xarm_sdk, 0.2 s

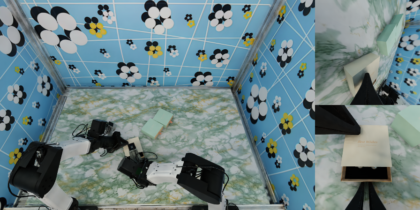R 226 47 18, 58 21 -78, 34 -94 0, 10. L 319 107 47, 28 -70 -66, 20 -63 75, 0. Camera -86 -48 905, 61 -1 -80, 0 -100 1
right.set_servo_cartesian([225.7, 47.2, 18.4, 179.8, -38.3, 20.1])
right.set_gripper_position(89)
left.set_servo_cartesian([319.2, 107.3, 47.3, 131.5, -1.9, 20.0])
left.set_gripper_position(0)

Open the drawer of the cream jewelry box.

right.set_servo_cartesian([205.9, 36.9, 18.6, 178.7, -37.0, 20.8])
right.set_gripper_position(37)
left.set_servo_cartesian([314.9, 111.5, 39.6, 133.3, -0.4, 20.9])
